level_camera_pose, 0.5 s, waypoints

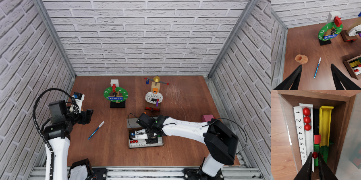R 71 841 305, -16 98 14, -9 -16 98, 15. L -268 657 381, 17 63 76, 98 -2 -21, 72. Camera 896, 0 79 62, 100 0 0
R518710326484598514491484598015 L433664345517563576598498479072

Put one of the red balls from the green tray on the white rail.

R515709323481597515493484598010 L433664345516563576598499480072
